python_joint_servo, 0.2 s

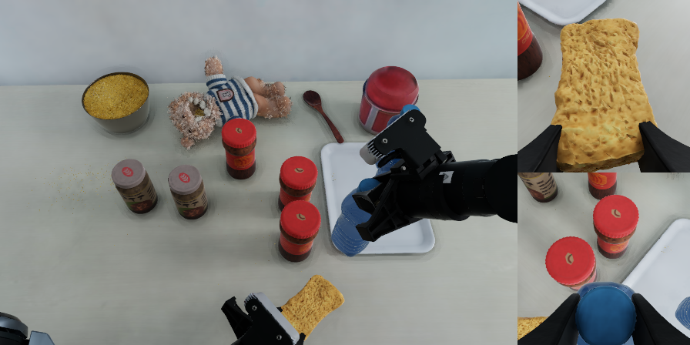R joints 23 69 -54 22 44 -31, 274 -131 249, 47 40 -79, 65 -76 0, 32. L joints -86 101 -24 -46 -41 17, 137 -27 77, 53 -62 -58, -76 -65 0, 44. Camera 12 24 702, 55 0 -84, -1 -100 0
right.servo_j([0.399, 1.213, -0.934, 0.392, 0.769, -0.533])
right.gripper.move(0.032)
left.servo_j([-1.493, 1.759, -0.417, -0.811, -0.709, 0.304])
left.gripper.move(0.044)

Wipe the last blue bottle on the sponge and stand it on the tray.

right.servo_j([0.670, 1.103, -0.920, 0.250, 0.792, -0.311])
right.gripper.move(0.000)
left.gripper.move(0.000)
